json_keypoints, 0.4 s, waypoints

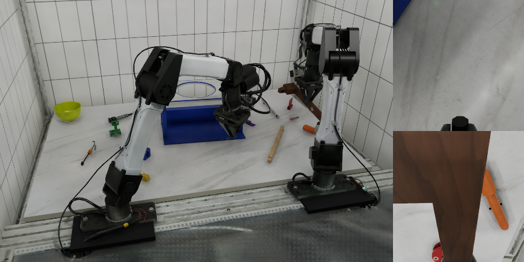R 308 -400 147, 0 0 -100, 14 -99 0, 12. L 214 -86 104, 15 -15 -98, -81 -59 -3, 11. Camera -759 259 685, 85 -19 -49, -22 -98 0
{"right": {"points": [308.6, -399.8, 267.3, 306.2, -383.8, 147.3, 310.6, -415.3, 147.3]}, "left": {"points": [196.2, -67.5, 221.2, 201.4, -94.6, 103.4, 226.4, -76.5, 104.4]}}

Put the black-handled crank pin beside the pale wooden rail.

{"right": {"points": [308.6, -399.7, 267.3, 307.0, -389.7, 147.3, 309.8, -409.5, 147.3]}, "left": {"points": [193.5, -123.6, 182.9, 194.4, -155.5, 66.8, 213.4, -148.8, 66.8]}}
